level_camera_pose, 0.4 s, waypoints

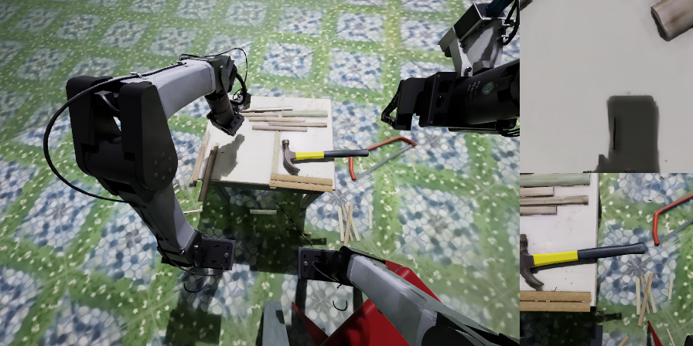R 257 256 195, 3 89 45, 100 0 -8, 92. L -124 510 346, 1 100 5, 82 2 -58, 20. Camera 560, -4 94 35, 100 4 0
R564564299503589545600500492092 L469628336501600505582502442020

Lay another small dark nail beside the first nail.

L470626335501600505580502441021
